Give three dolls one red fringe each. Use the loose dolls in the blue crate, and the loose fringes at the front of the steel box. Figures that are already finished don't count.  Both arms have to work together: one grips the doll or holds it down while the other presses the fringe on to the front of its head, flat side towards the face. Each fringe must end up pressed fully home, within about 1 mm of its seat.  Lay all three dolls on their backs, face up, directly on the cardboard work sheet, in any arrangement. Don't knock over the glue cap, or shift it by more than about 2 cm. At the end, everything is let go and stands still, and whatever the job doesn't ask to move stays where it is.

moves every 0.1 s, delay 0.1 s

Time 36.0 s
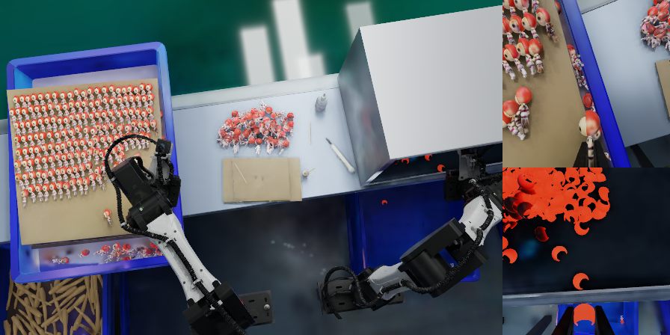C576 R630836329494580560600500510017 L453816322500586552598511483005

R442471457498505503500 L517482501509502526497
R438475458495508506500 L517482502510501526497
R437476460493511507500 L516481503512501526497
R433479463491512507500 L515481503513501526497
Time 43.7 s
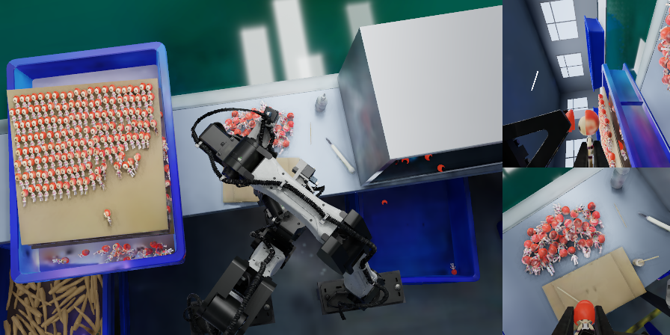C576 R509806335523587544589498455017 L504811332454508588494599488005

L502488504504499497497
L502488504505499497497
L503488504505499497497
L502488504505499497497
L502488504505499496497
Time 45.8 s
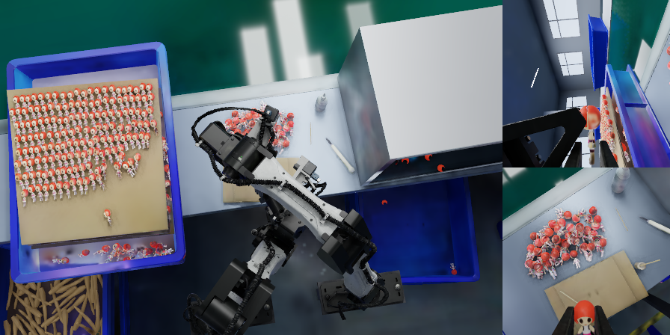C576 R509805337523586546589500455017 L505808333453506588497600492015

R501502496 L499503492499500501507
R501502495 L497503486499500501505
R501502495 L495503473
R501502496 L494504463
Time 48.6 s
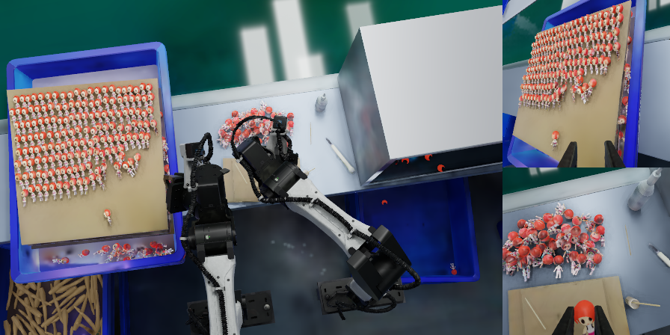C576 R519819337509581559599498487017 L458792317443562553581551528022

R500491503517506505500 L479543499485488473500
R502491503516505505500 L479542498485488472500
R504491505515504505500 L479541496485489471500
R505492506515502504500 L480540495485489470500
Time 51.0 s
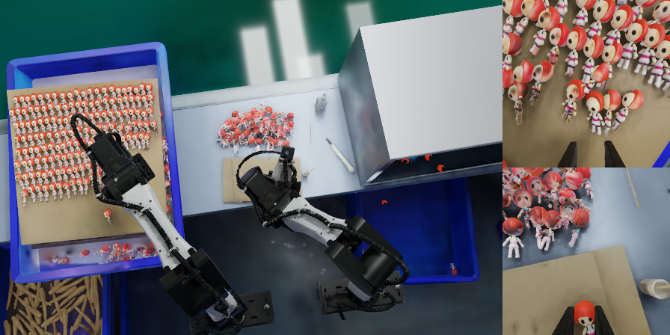C576 R523845329512580559597502477017 L432819321482595525580499560022

R500498514505505501500 L503502496
R500498514505505501500 L502500498
R500498513505505501500
R501498512505504500500
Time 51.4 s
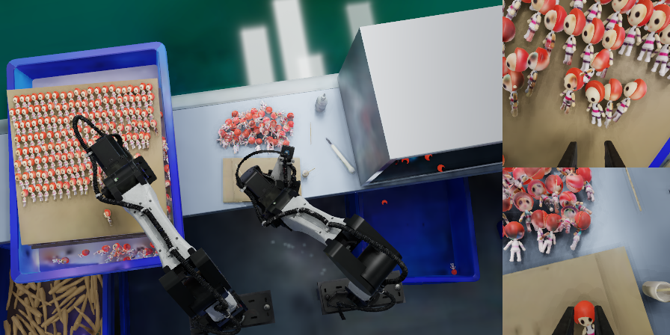C576 R523845330513579560597503476017 L433820320484596523581500559022

R502498508503503500500
R502498505
R502498502
R501499501
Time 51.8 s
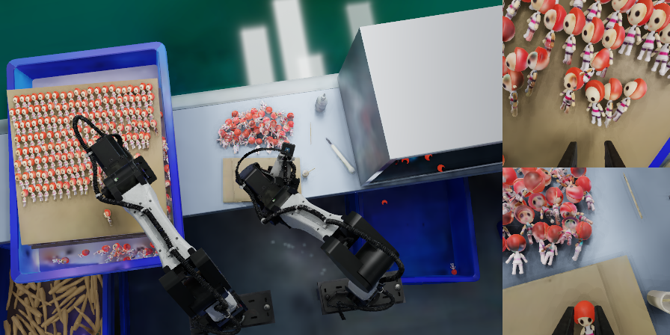C576 R523845332514578562596504474017 L433820320484596523581500559022

hold
hold
hold
hold
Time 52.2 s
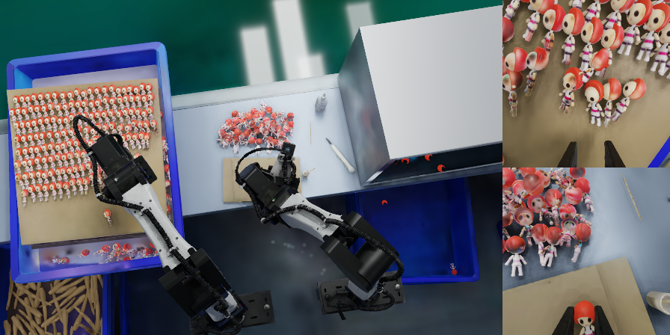C576 R523845332514577562596504473017 L433820320484596523581500559022

hold
R501499500500500499514
R500499500500500500509
hold
hold
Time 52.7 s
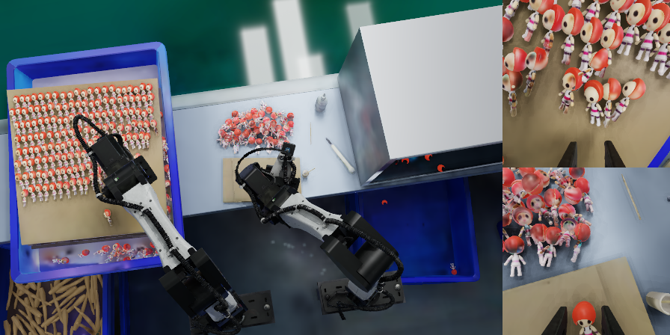C576 R523846332514577562596504473027 L433820320484596523581500559022

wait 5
R500493499501498499500
R501487499502496499500
R500467500501498499500
R499447500500500500500
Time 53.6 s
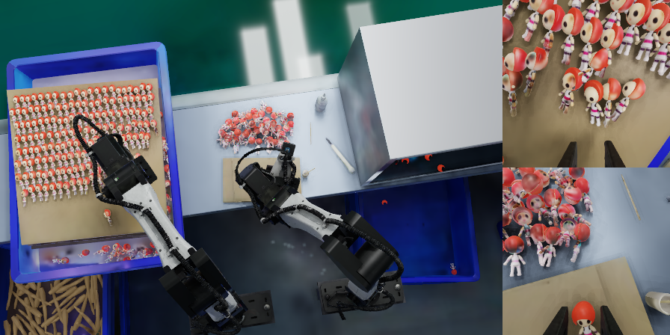C576 R523844332515577562596502474026 L433820320484596523581500559022

R513438496500496502500
R531442489499492502500
R554465476495486500500
R562486468492480498500
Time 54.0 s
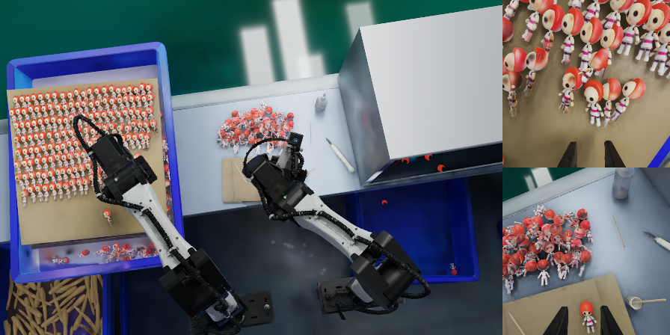C576 R530823333510575566596510475026 L433820320484596523581500559022

R560503461491475497500
R553506459493471498500
R544506456495469499500
R539507454497468499500
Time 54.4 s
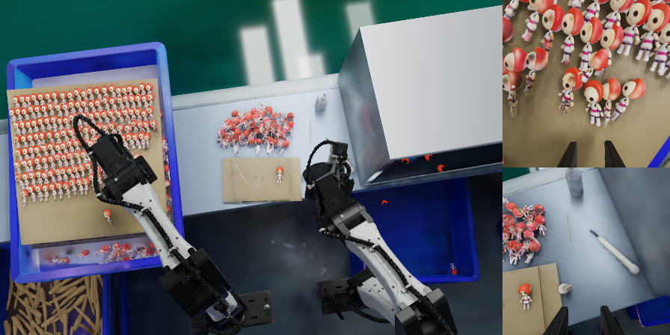C576 R552821324504578563599507485026 L433820320484596523581500559022

R532510451499468498500
R527513448499469497500
R519517454498470497500
R513518462497471498500
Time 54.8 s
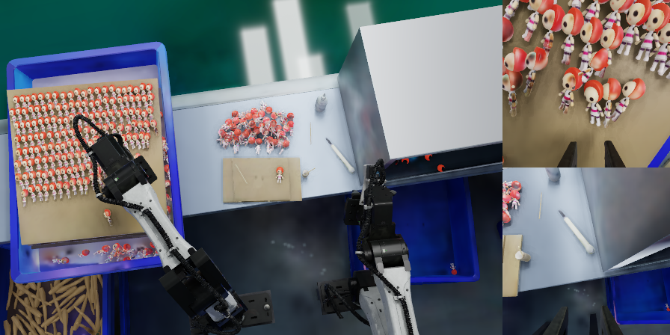C576 R572821311498576564600504499026 L433820320484596523581500559022

R511518477498472499500 L500503500500500499500
R511515488501473499500 L500507499499500498500
R516512504503472500500 L500510499
R522511516505471501500 L500513498497500498500
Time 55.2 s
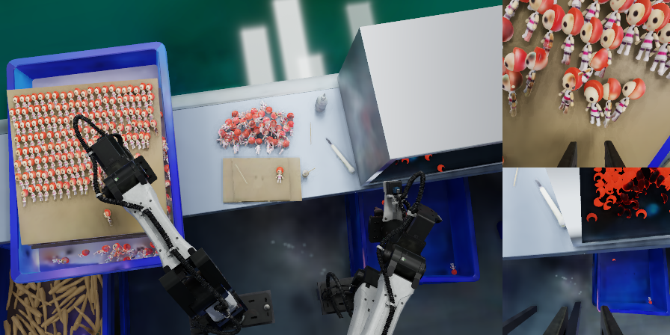C576 R586826303495581558600500509026 L433820320484596523581500559022

R528506530508470501500 L500516498496500497500
R536497545514469499500 L500517499496500497500
R541493556518469496500 L500515499497500497500
R543495559518470496500 L499511500
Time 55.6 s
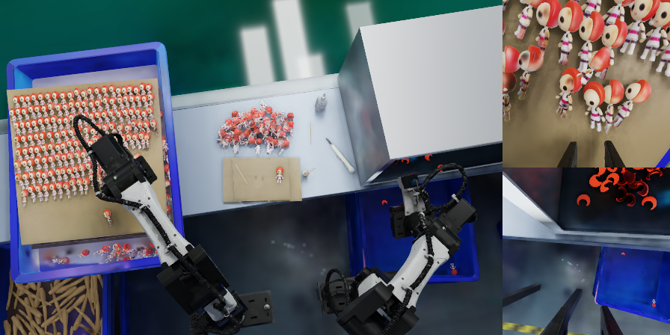C576 R596833308478585549596510526026 L433822320485597521581500559022

R542499559517471496500 L498508501
R539504557515473498500 L497508503
R533508552513475500500 L496507504
R527510548511477501500 L496504505
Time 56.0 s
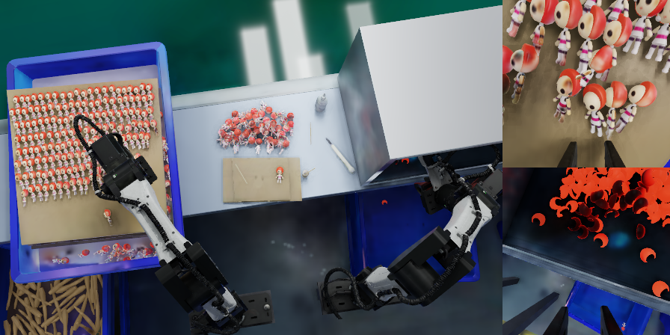C576 R614837325470583547587504548026 L433824320486597520581499559022

R518510540509480503500 L495502506
R510511534506483505500 L495501506
R498511526503487506500 L496502504
R488513522501489506500 L497504503
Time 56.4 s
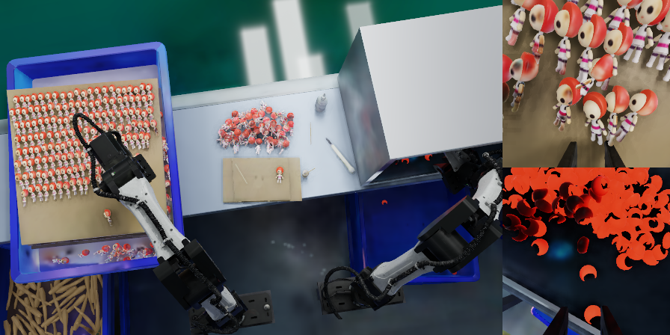C576 R628842340467582546578497562026 L432824322486597520581499559022

R480512517500492505500 L498503502
R480512514499494504500 L498503502
R484508508499496504500 L498503502
R489505506501498504500 L498503502
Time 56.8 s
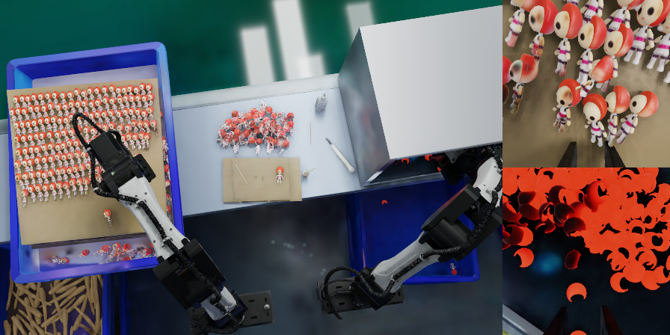C576 R625846344464584541574499567026 L432824322486597520581499559022

R490502505501499505500 L498502502
R490501505502499505500 L498501502
R490501505502499505500
R489501505502499505500
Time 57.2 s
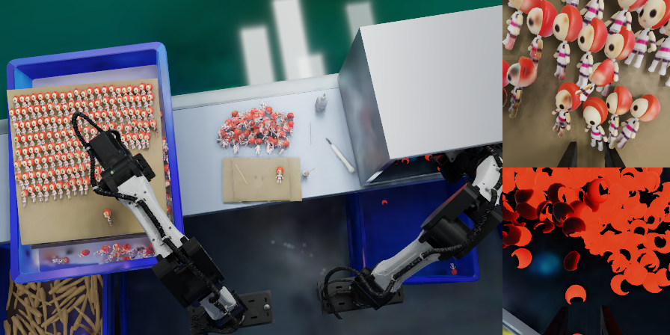C576 R625846344465584541574499567026 L432825322487597519581499559022

R490501504502499505500
R491500504502499505500
R494499503502500504500
R496499502502500503500
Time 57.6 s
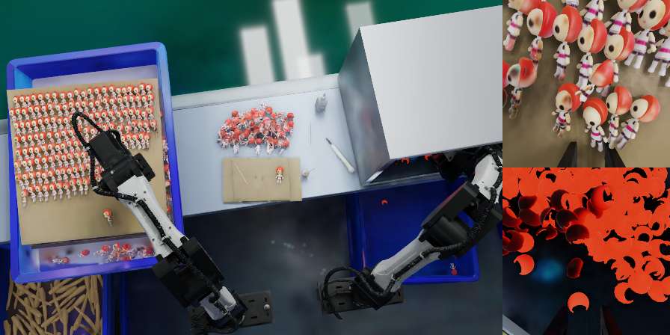C576 R624847345462583541574500568026 L432825322487597520581499559022

R497499501
hold
hold
hold
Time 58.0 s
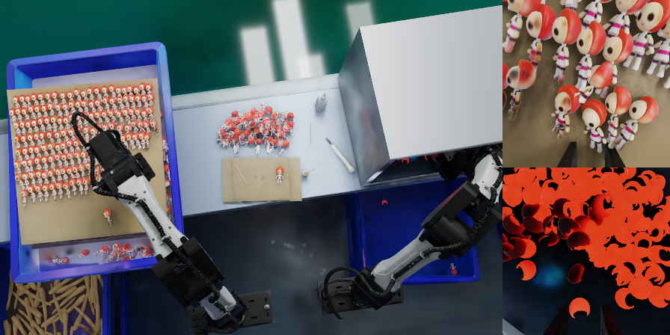C576 R623846345460581543574501568026 L432825322487597520581499559022

hold
hold
hold
hold
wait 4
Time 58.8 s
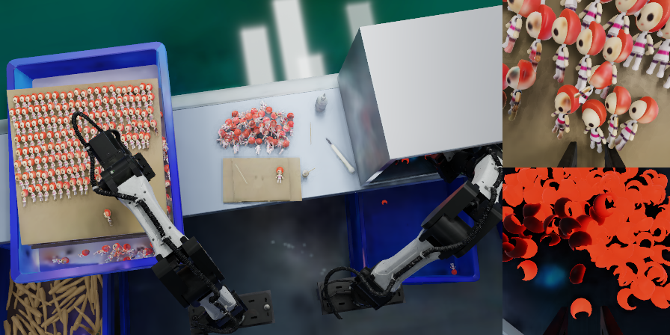C576 R623847345460581542574501568026 L432825322487597520581499559022

hold
L500501500499506501500
L500501500498512503500
L500500500498510502495
L500500500498507502495
L500500500499503501495
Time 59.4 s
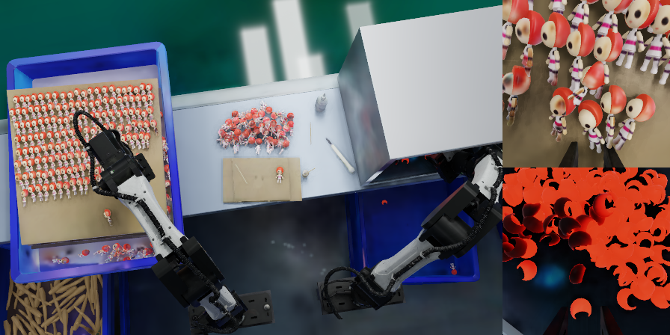C576 R623847345460581542574501568026 L432825323487597520586501552018

L500500499499502500495
L500500499499501500495
L500500499499500500495
L501500499499500500495
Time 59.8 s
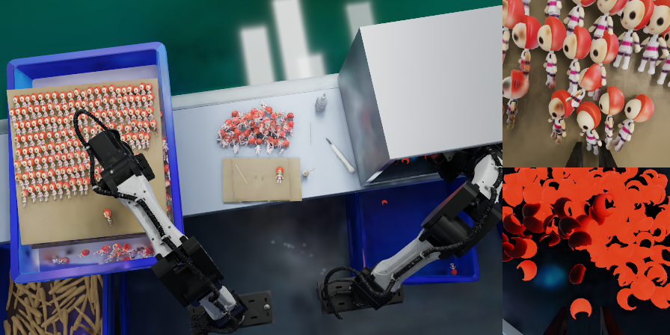C576 R623847345460581542574501568026 L431825323487597520586502550011

L500500498499500500495
L500500498499500500495
L500500498499500500495
L501500498499500500495
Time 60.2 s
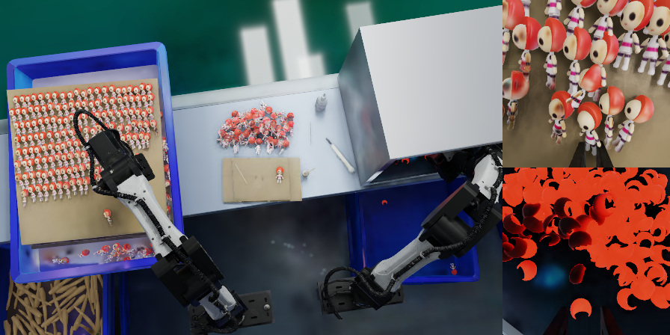C576 R623847345460581542574501568026 L431825323487597520587502550009

L501499497500500500508
L501498496
L502498493
L504497490
L506497488
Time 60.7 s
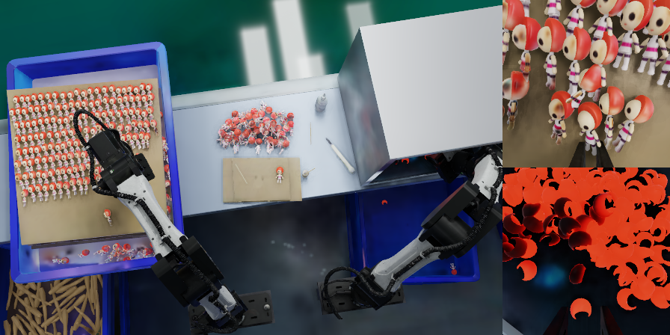C576 R623847345460581542574501568026 L431825323487597520587502550009

L507497485
L507497483499499500500
L507496482
L507496482
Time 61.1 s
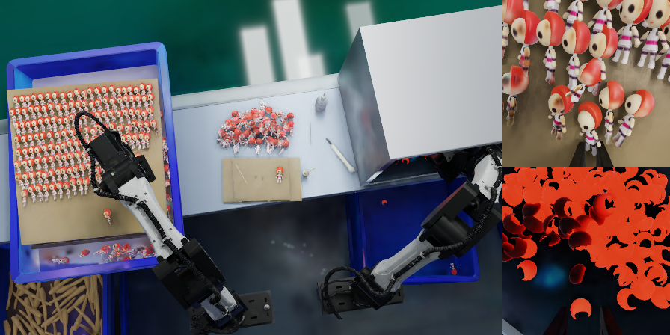C576 R623847345460581542574501568026 L432825322486597521587502549009

L507496482
L506496484
L505496486
L504496488
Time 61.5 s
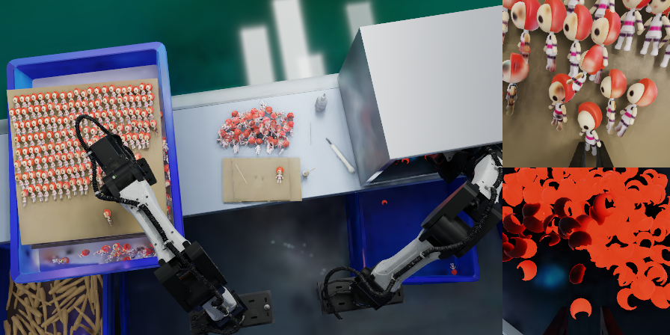C576 R623847345460581542574501568026 L433825320486597520587502550009

L504496488
L504496488
L504496488
L504496490
L503496494
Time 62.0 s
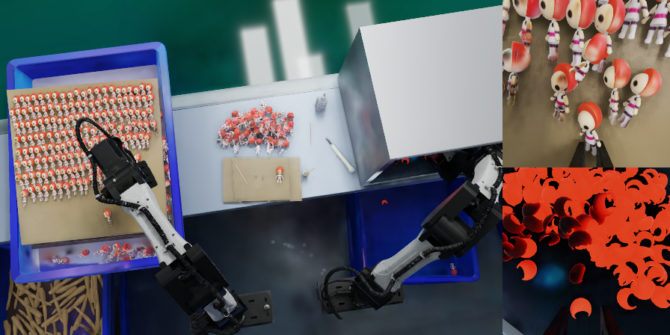C576 R623847345460581542574501567026 L433825318487597520586502550009

L501496498
L500496500
L499497502
L499497502
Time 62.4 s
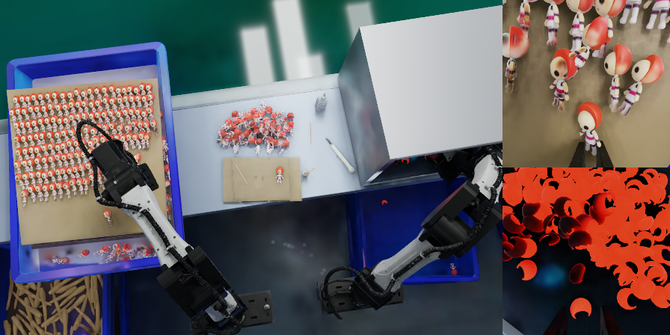C576 R623847345460581542574501567026 L434824317487597519586502550009

L499498502
L499499502
L499499502
L499499502
L499499502
hold
L501499501501501499500
L503498501502501497500
L506497500505502492500
L509495500509502488500
L513494500512503483500
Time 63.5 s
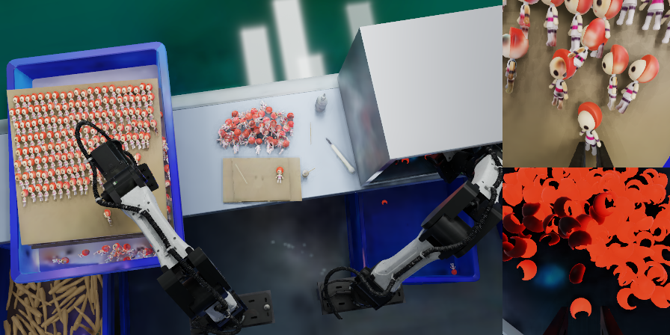C576 R623847345460581542574501568026 L434824317489597521587499550009

L518494500513505480500
L523496501514506477500
L525497501514506476500
L522498502511506480500
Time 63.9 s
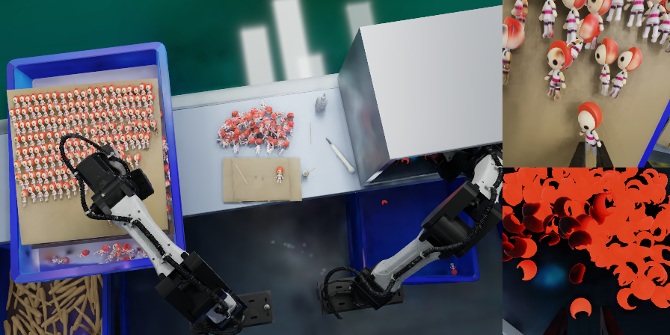C576 R623847345460581542574501568026 L436822316504594533585479548009

L522500502510506479500
L522501502511506478500
L519502501509505480500
L517505502510504478500
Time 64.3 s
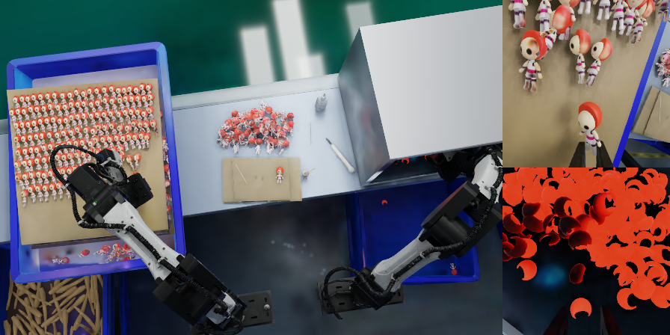C576 R623847345460581542574501568026 L440819316519588543583462542009

L517507502510504476500
L515509502510504474500
L514509502510504473500
L512506504510504475500
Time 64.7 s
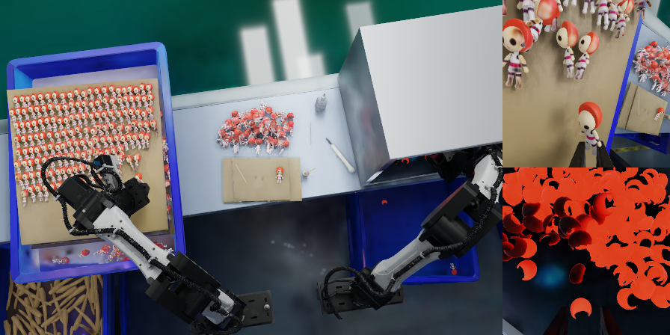C576 R623847345460581542574501568026 L442820315534580550576446536009

L511503505510503478500
L508499506510502482500
L507497506509501485500
L505498506506501488500
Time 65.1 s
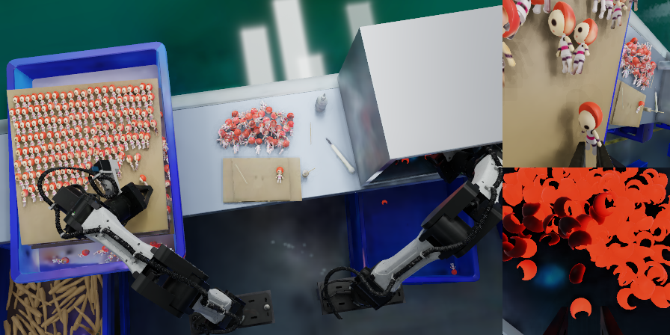C576 R623847345460581542574501568026 L444822315547569555567432529009

L504499505504501490500
L503500505503500491500
L503500504502500491500
L503501503502500491500
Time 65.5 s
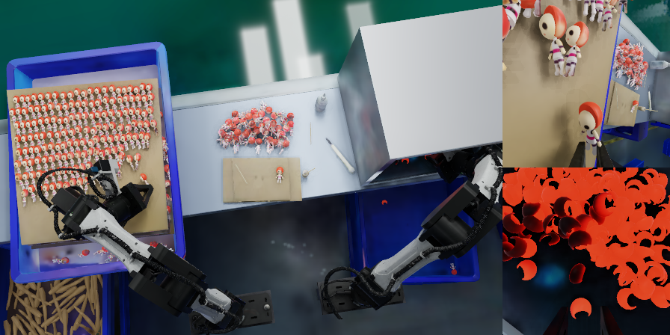C576 R623847345460581542574501568026 L444821315549567556566430527009

L503501502501500493500
L503500501501500495500
L502498501
hold
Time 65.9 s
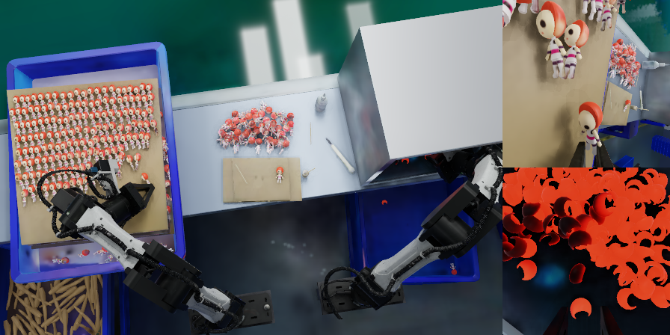C576 R623847345460581542574501568026 L445821316553563557561425526009

hold
hold
hold
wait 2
L499502500497500501490
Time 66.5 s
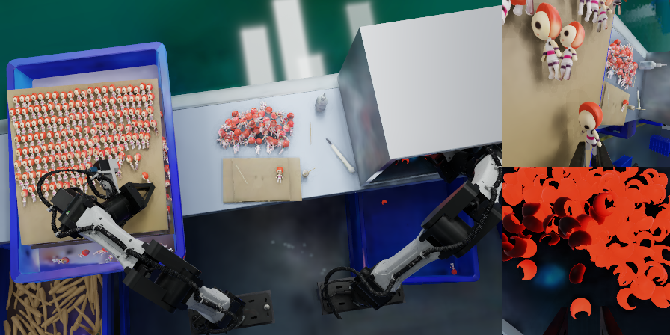C576 R623847345460581542574501568026 L445821316554562557560424526009

L499503500494500500492
L500505499492500500492
L501507498490499499492
L502508497491499499492
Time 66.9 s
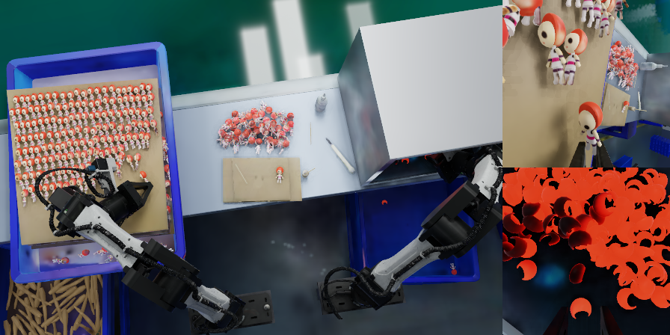C576 R623847345460581542574501568026 L444821317553563556560425528009

L503508497492500499492
L503506498494501500514
L503505499495501500509
L504504499495501500507
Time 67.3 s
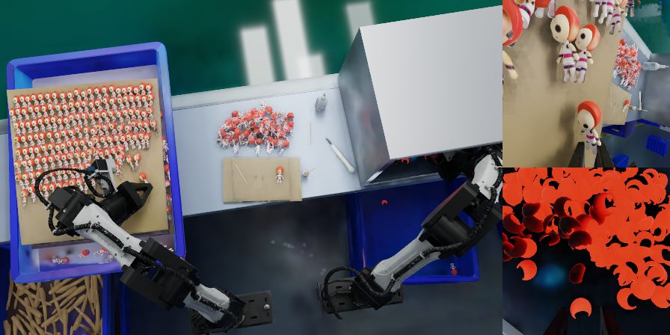C576 R623847345460581542574501568026 L444822316554564555559425530015

L504504499496501500500
L503503499496501500500
L502502499
L500502499
